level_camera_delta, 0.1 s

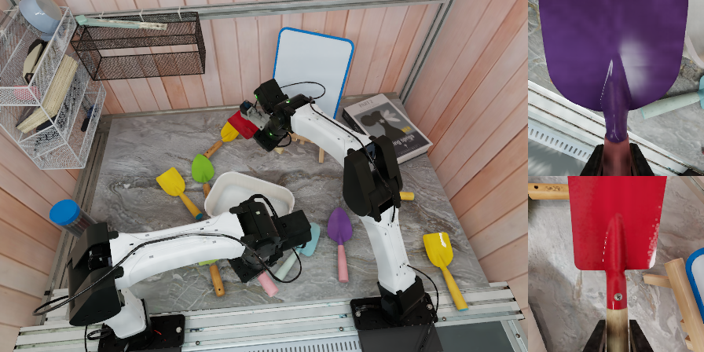R -14 722 604, -28 88 39, 64 -13 76, 16. L -40 713 220, -8 99 8, 81 1 59, 20. Camera 846, -2 84 55, 100 2 0

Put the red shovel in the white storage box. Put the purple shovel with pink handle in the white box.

R499500501501501501484 L500499502500499500480
